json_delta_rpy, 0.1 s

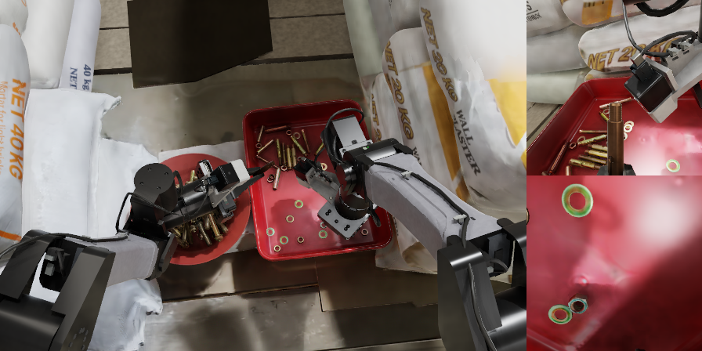R 336 -182 140, 7 1 -100, 67 -74 4, 26. L 405 -31 215, 38 -92 -13, -90 -33 -27, 9. Camera 52 -21 934, 44 -3 -90, -10 -99 -2

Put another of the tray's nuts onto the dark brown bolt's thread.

{"right": {"position": {"x": -0.2, "y": 1.1, "z": -0.5}, "rotation": {"roll": 0.5, "pitch": 0.3, "yaw": -9.2}}, "left": {"grip": 0.00}}
